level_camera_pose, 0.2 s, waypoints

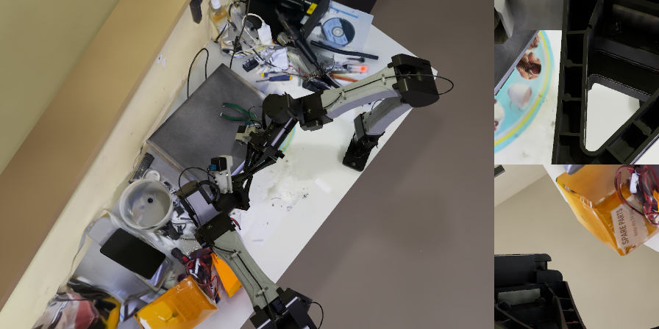R 0 992 292, -59 31 -75, 55 83 -9, 17. L -7 990 272, 53 41 74, 80 -54 -27, 17. Camera 1198, -1 96 30, 100 1 0
R500748323441531425555583491017 L498747318553541574580446473017

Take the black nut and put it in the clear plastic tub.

R500748323440532426555583491013 L498747318553541574580446473013
